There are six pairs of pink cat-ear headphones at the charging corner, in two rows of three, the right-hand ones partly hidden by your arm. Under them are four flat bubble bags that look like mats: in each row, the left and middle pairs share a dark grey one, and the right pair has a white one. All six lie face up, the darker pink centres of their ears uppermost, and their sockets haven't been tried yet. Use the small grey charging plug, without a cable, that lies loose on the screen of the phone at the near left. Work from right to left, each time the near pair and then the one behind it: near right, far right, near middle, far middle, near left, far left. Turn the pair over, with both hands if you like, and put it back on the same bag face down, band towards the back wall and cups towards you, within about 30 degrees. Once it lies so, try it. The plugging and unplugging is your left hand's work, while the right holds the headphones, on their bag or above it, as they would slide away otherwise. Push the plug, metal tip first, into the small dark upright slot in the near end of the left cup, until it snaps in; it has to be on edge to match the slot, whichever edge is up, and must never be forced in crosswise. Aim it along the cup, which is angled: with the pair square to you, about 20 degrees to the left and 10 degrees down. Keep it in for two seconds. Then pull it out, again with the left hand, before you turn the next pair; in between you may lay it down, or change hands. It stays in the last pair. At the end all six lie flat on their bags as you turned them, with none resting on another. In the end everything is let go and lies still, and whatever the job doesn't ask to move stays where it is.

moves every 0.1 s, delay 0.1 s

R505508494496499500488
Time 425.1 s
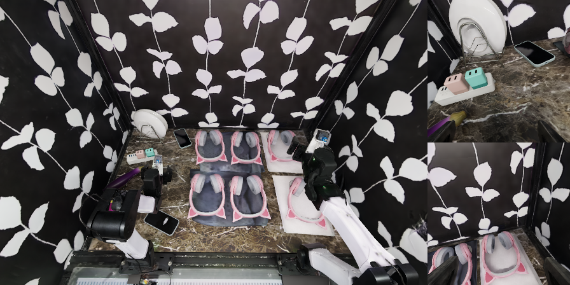C551 R597647373525511596597506474091 L434705376484533593597522509092

R510517488492497499488
R515526481487495499493
R518532475483493499500
R510528480485493499500
R507533480483491498500
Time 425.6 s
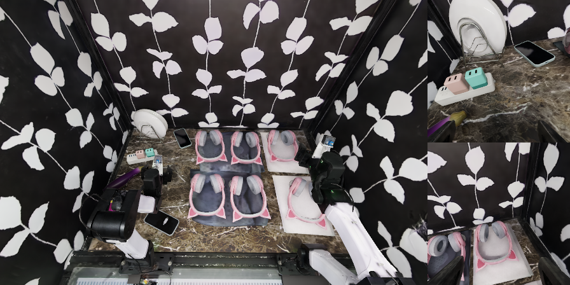C551 R604652368524522595597503474080 L434705376484533593597522509092

R507538479482490498500
R508535479483491498500
R510535477483491499500
R507535476482489499500
R507532478484490499500
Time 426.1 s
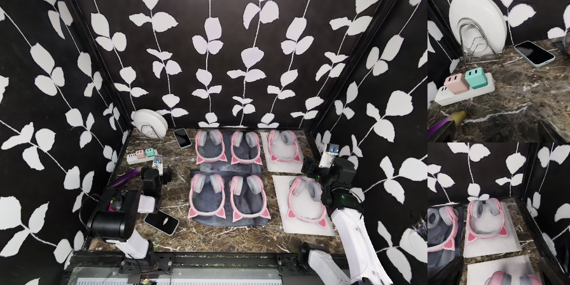C551 R610664360519540590598498480080 L434705376484533593597522509092

R507534476483489499500
R506535475482487499500
R506532477484489499500
R506534477483488500500
R506534477483487500500
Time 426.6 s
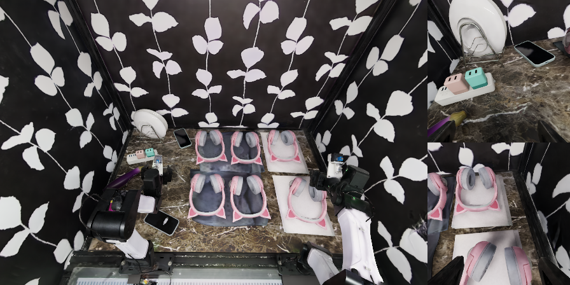C551 R617675352514558580599494487080 L434705376484533593597522509092

R507530479485489500500
R505526480486489499500
R503520483488488499500
R505517484489490499500
R504512488491491499500
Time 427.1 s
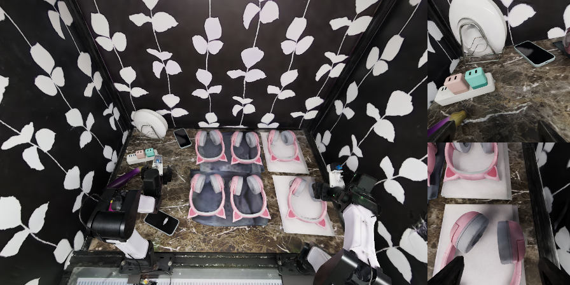C551 R622688343508573567600493496080 L434705376484533593597522509092

R502508491494492499500
R501505493495493500500
R501504494496494500500
R501503495497495500500
R501502495497495500500
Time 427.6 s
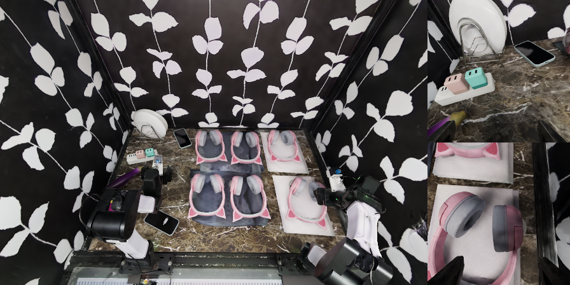C551 R625694339505580560600492503080 L434705376484533593597522509092

R502502495497495501500
R502502495497496501500
R501501497498496501500
R498498499499496501500
R498497500500497501500
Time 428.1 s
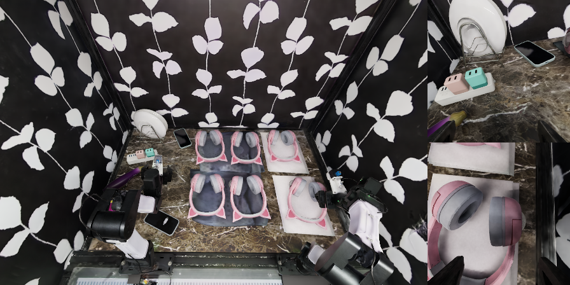C551 R626696337504583556600492505080 L434705376484533593597522509092

R498495500
R498495501
R498495501
R498495501
R498496501
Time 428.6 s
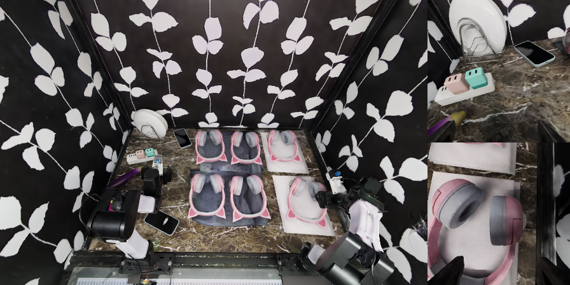C551 R626696337503583556599492506080 L434705376484533593597522509092

R498498500
hold
hold
hold
hold
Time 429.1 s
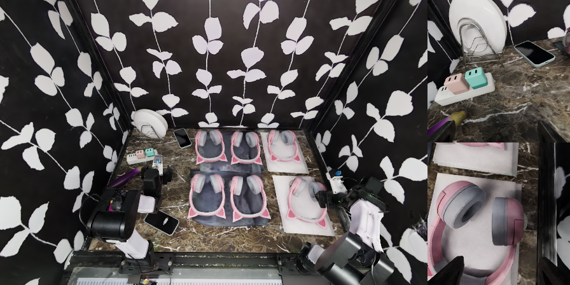C551 R625695337502582557599493508080 L434705376484533593597522509092

hold
R501501504495501499500
R502501508490501499500
R504503512483502498500
R504505512477504498500
R505508510473506497500
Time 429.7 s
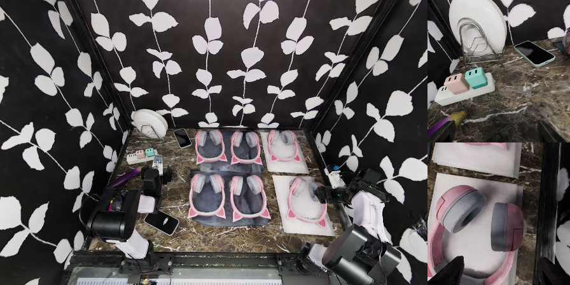C551 R626694342500587550599493511080 L434705376484533593597522509092

R505509507471507497500
R505508498477507497500
R504508494479507496500
R503507492480507496500
R503505497481506497500
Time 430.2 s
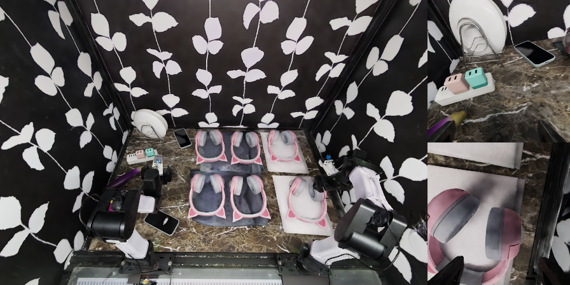C551 R627696348503597526599494511080 L434705376484533593597522509092

R502506497484505497500
R502505495484505497500
R502505494484504497500
R502504498484504497500
R501505495486503497500
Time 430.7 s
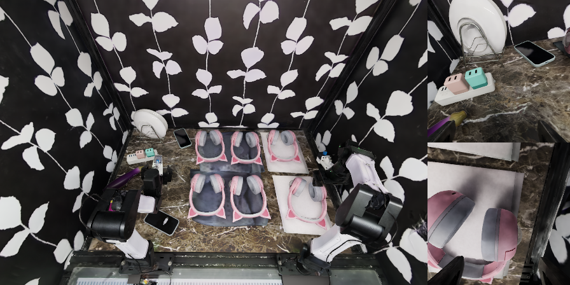C551 R628696352505599511599494509080 L434705376484533593597522509092

R500504491489503498500
R499503489492502498500
R500502490493502498500
R500502492495502497500
R500503493495502497500
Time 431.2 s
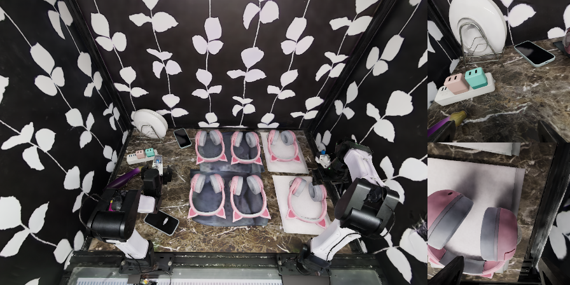C551 R628697352505600504599495508080 L434705376484533593597522509092

R500503494496501498500
R500503495497501499500
R500503497
R500503498
R499502499
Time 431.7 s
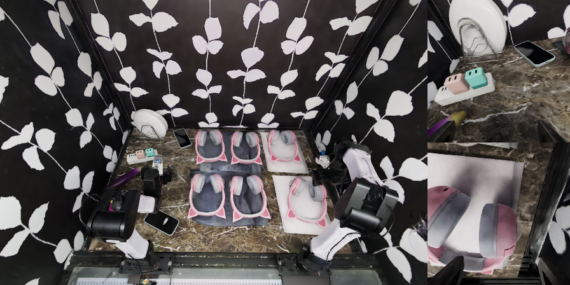C551 R629697350507600500599493507080 L434705376484533593597522509092

R499502499
R499502499
R499502499
hold
hold
hold
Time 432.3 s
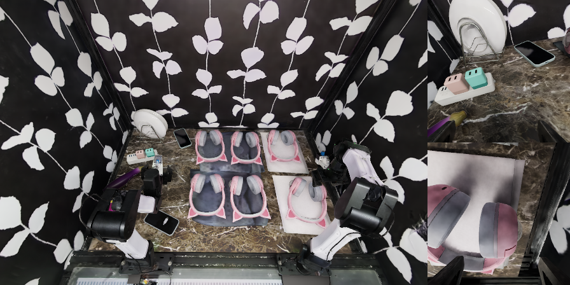C551 R628697350507600500600493507080 L434705376484533593597522509092

hold
R500507499500500499500
R500514498500499498500
R502525499
R504528502502500497500
R506521506504500497500
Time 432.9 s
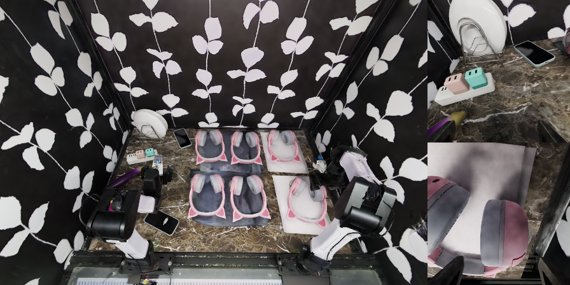C551 R627704347506600496600494508080 L434705376484533593597522509092

R508518509504500497500
R510516510504500498500
R510516508503500498500
R509516506503499499500
R508512505503499499500
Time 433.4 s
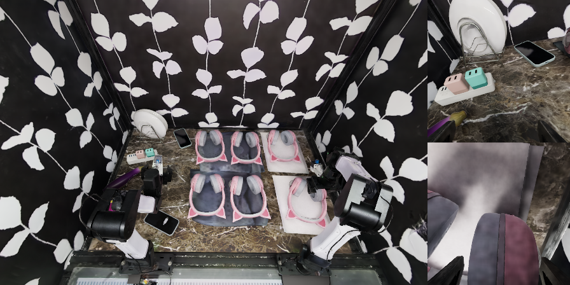C551 R628712348508600498599493508080 L434705376484533593597522509092

R508510504503499499500
R507509504
R506509504
R506509503
R506507503
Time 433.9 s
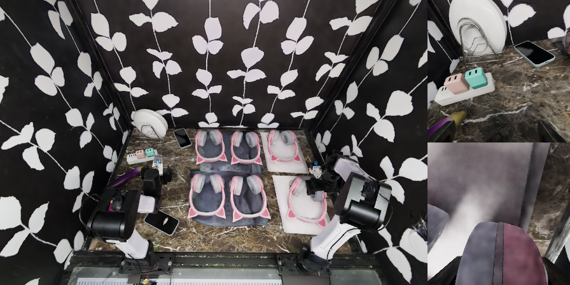C551 R629716348508600498599492508080 L434705376484533593597522509092

R505505502501500499489
R505504502501500499489
R504502502501500499494
R504501502
R503501501
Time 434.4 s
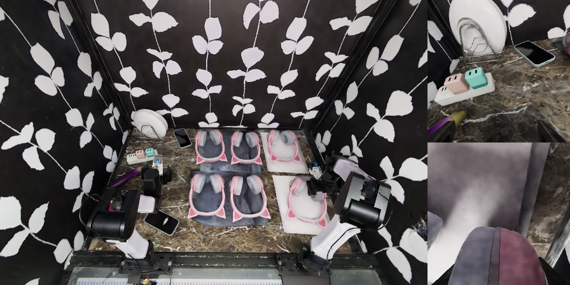C551 R629717349509600499599491508069 L434705376484533593597522509092

R503501501
R503501501
R503500500
R502500500
hold
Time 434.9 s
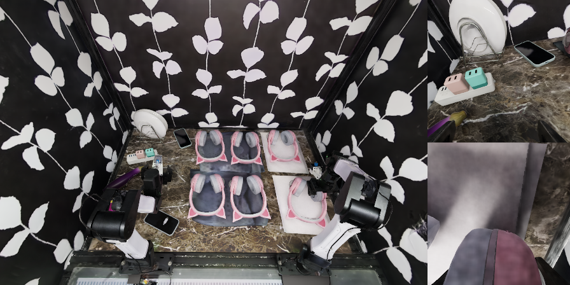C551 R630717349509600499599491507069 L434705376484533593597522509092

hold
hold
R500499500500499500460
R500499500500499500460
R499500500500500501460
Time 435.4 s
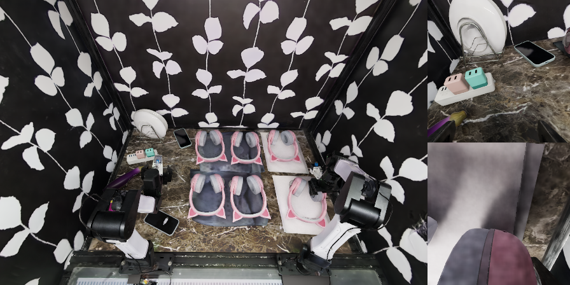C551 R631717349510600500599490508058 L434705376484533593597522509092

R499500500500500501460
R499500501500500501460
R499500501500500501460
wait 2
R499485501 L500486500
R499470501 L500472500
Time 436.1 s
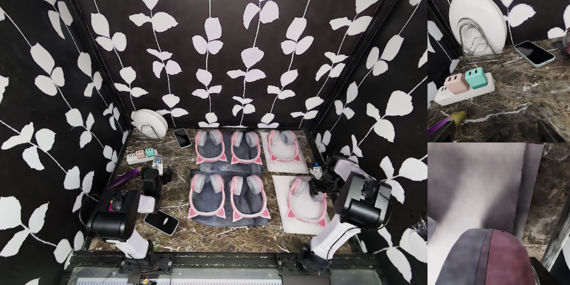C551 R631717349510600500599490508057 L434705376484533593597522509092

R495451507503499500490 L508455501500503498500
R491437512506498499490 L516446503500505496500
R484439519510497499490 L527466502497509493500
R477445523513496498490 L535492499493512491500
R473453526515495499490 L539512497490514490500
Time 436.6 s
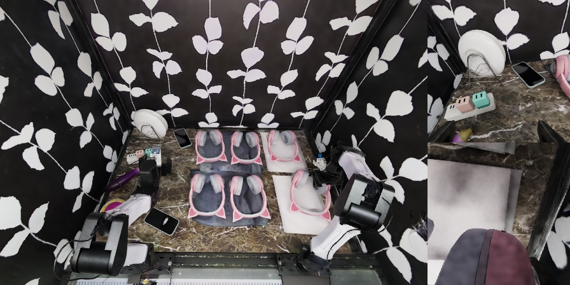C551 R630703354511599504599489510057 L439685378489528595598519506092

R479466519512497500490 L530512498491511492500
R482465523514498499490 L530502501495511491468
R482461528516499498490 L533496503497512490468
R479455534519498497490 L539494503498514489483
R482458530518498498490 L532495503498511491500
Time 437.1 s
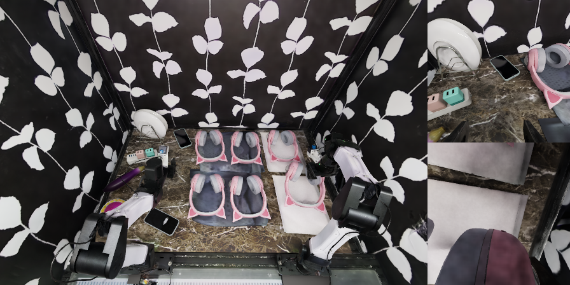C551 R622696362510599514598487517057 L450688376506536593599509491060

R483457531519498498490 L532496503498511491500
R483456533521499498490 L533497503497511491500
R481452539523498498490 L539495504497513490500
R483455534521499498490 L531495503498511491500
R483453535522498498490 L531495503498511491500
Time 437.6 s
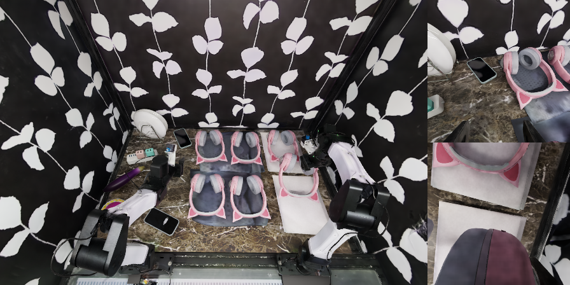C551 R615688372511596527596483521057 L462687377522538590597498477060

R483451536523498498490 L533495502498512490500
R480447541525498498490 L540494503498514489500
R484451535522499499490 L533493503499512491500
R484450537523499499490 L534492503499512490500
R484451538523498499490 L536490503500513489500
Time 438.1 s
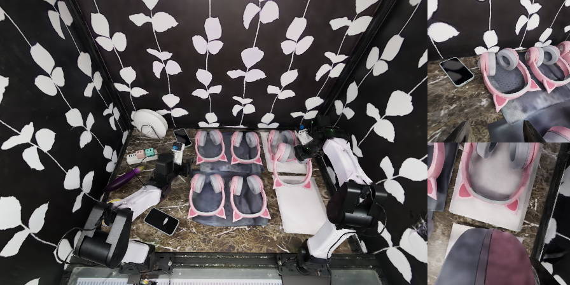C551 R607679382510590541595478524057 L472687377537538585593487465060

R481450541524498498490 L542488504500514488500
R478449545525497498490 L547487504500516487500
R479450546525497499490 L551485504500517485500
R485457540522499499490 L544485503501515487500
R493464530518501500490 L545484503501516486500
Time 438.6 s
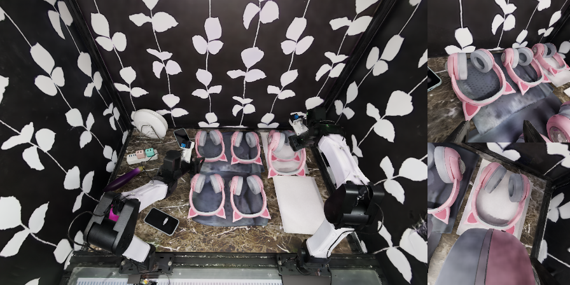C551 R600669393508582557592472527057 L487687377555536576584474452060

R497469521515502500490 L547484502501517485500
R500472517513503500490 L542484503501515487500
R500473515512503500490 L545484501501516486500
R500473515512503500490 L546483501501517485500
R500473515512503500490 L542484502501515487500
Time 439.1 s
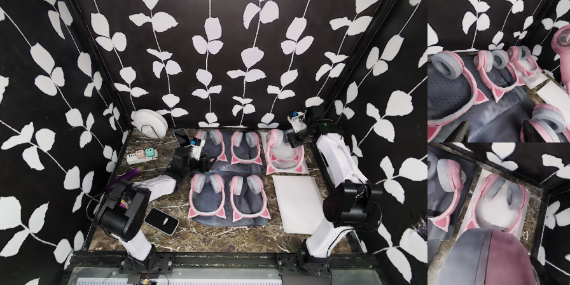C551 R599667396508580560592471526057 L503685378573528563568459439060

R499475514511502500490 L544485500500516486500
R499481510509502501490 L546484499500517486500
R500488505506501501490 L541484500501516487500
R500493501503501500490 L543486499501516486500
R500495499 L544486498500517486500
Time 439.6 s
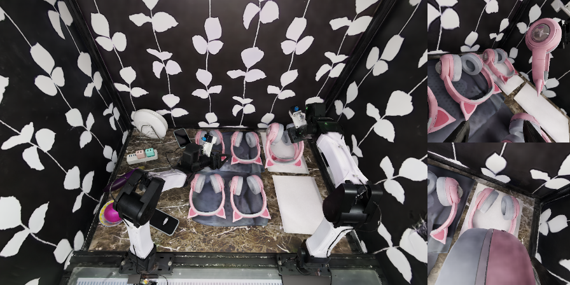C551 R599662400509574567593469521057 L517683379585519550552450431060

R500497497 L540486498501515487500
R500497497 L542486497500517487500
R500497497 L543485497500517486500
R500497497 L539486498500515487500
R500497498 L538490496500515488500
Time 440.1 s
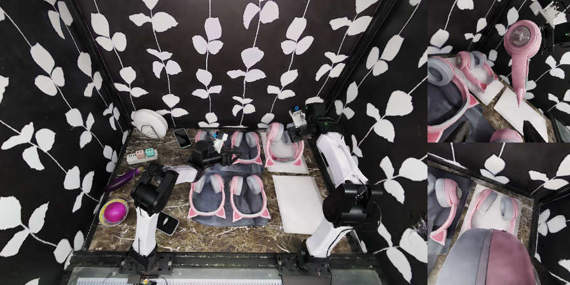C551 R599662400510573567593469521057 L532680380594506534531441425060

R500498498 L533491494500514489500
L531490496500513489500
L525492496500511491500
L521493496500510493500
R500502499 L518494496501509494500
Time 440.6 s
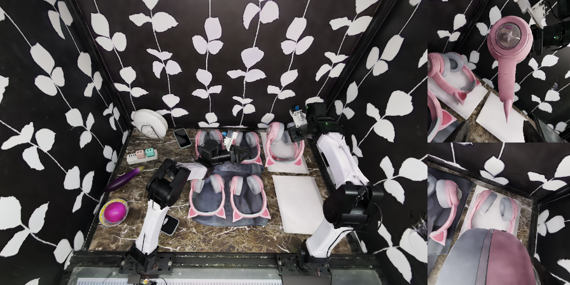C551 R599661400510573568593468521057 L543679380598496520513437424060

L516495496501508495500
L514497496501507495500
L513499496500506496500
R500502499 L513500496501506496500
L513500497501506496500
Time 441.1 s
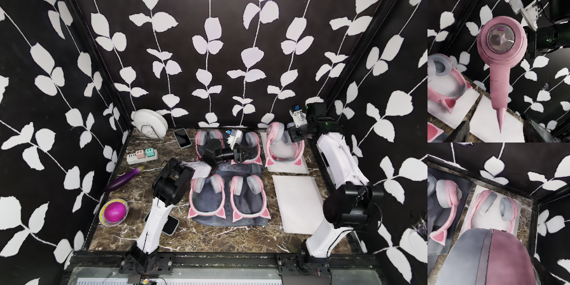C551 R599661400510573568593468521057 L548677380599490513504436424060

L511500497501505497500
L508501496501504498500
L505501496501503499500
L504501497
L504501497
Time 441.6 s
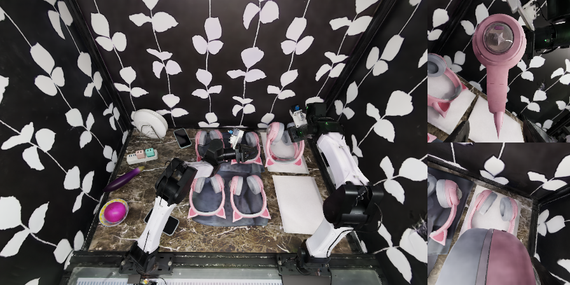C551 R599661400510573568593468521057 L550677380599488511500435424060

L504501498
L504502498
L503502498
L501502499
hold
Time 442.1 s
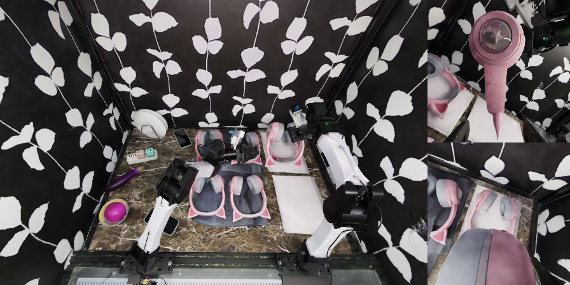C551 R599661400510573568593468521058 L551677379599487509499436423060

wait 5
L508501502500499498500
L516502503501498496500
L523501503501498497500
L525500502
L521496504
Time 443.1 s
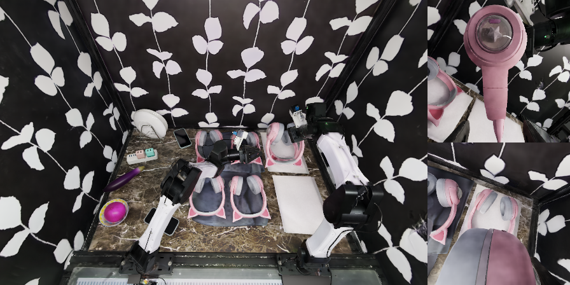C551 R599661400510573567593468521058 L557678379599484507495438422060

L516496507499497500500
L512500508498497501500
L511506508497497502500
L511508506496497502500
L511508505496497502500
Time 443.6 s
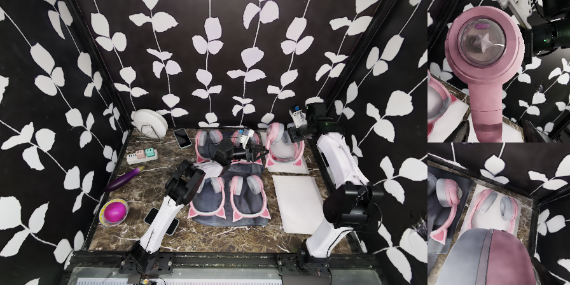C551 R599661400510573567593468521058 L562675379598482506494439421060

L511506504497497502500
L510504505497497502500
L506504506498497502500
L504505505498497502500
L502507505498497502500
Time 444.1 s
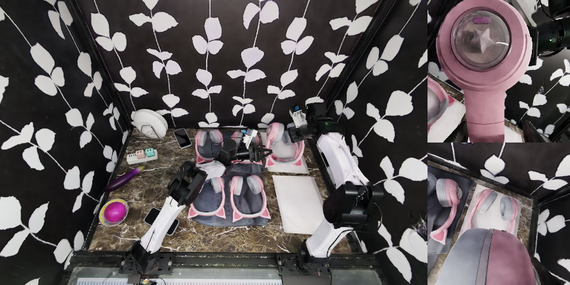C551 R599661400510573567593468521058 L565675379598482507494439421060

L501507505498497502500
L501506504498497502500
L501506504498497502500
L501505503
L501504502
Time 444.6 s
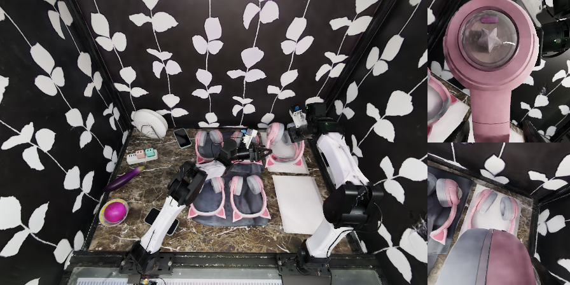C551 R599661400510573567593468521058 L565676380598484509497437422060

L501503500
hold
hold
hold
hold
L499501500500501500460
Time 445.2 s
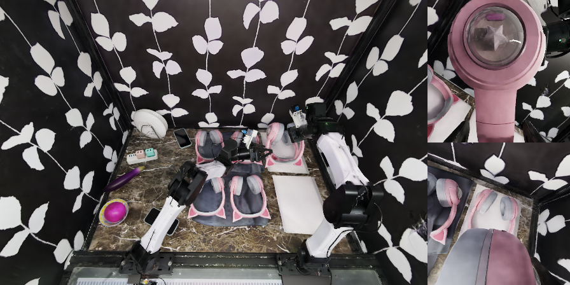C551 R599661400510573567593468521058 L566676381598484510498437422060

L499501500500501500460
L499500500500501500460
L499500500500501500469
L499500500500501500469
L499500500500501500469
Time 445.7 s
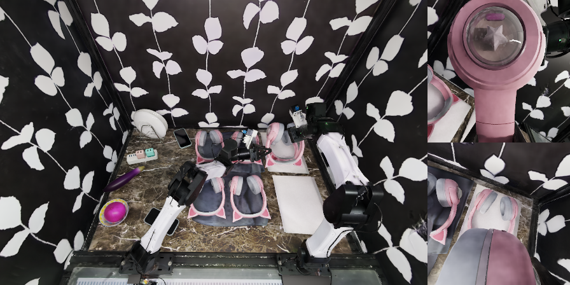C551 R599661400510573567593468521058 L566676381598484510498437422031

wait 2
R500500500500500500515
R500500500500499500515
R500500500500500500514
L500494499
R499503501 L499484499504499496490
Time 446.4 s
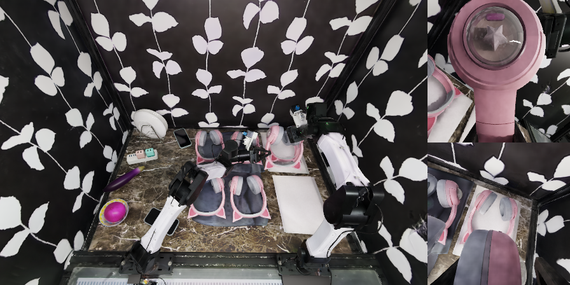C551 R599660399510573568593468521071 L566681380599488509499434425031

R500504501 L499481499505499496490
R499493491 L498481499505499496490
R498483482 L498483500504499496490
R497473472 L498484500504499497490
R496464465 L499486499503499497490
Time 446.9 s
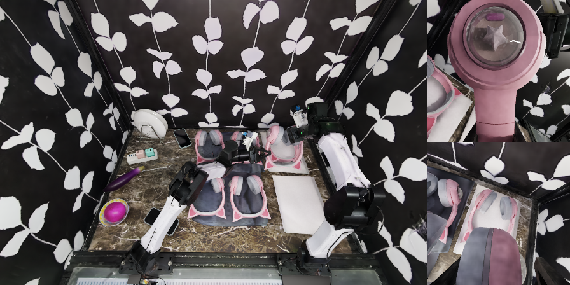C551 R599659398510573568593468521071 L566680380599487509498435424031

R495463465 L499489500
R496466464 L499490500
R497471463497501501500 L499492501
R497474461495502501500 L499493501
R498484471495502501500 L499493501
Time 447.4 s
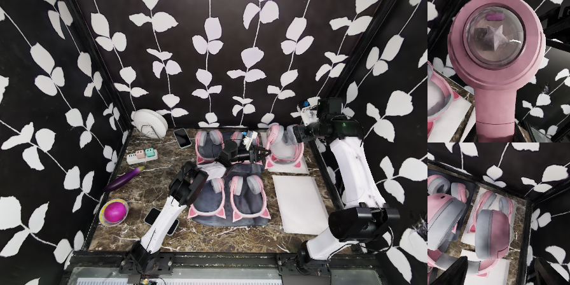C551 R597641385509570571592468521071 L566678380598485509497437423031

R500500466493507504500 L499494501510498501490
R503515460491512507500 L500497500520497502490
R503520464491513508500 L500501500521497502490
R504525463491515509507 L501504500535494504490
R505529465491518510507 L501505500548492505490
